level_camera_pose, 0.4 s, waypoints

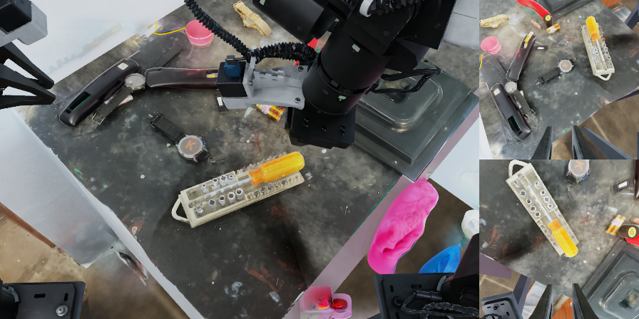R 81 396 269, -16 98 13, 15 -11 98, 19. L -238 374 314, 66 72 21, 27 4 -96, 20. Camera 569, 1 87 50, 100 -2 0
R520599317484598513515489598019 L440593328566572521527504404020

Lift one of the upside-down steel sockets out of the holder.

R508608313488599509492490599019 L445593325571571504506499400020
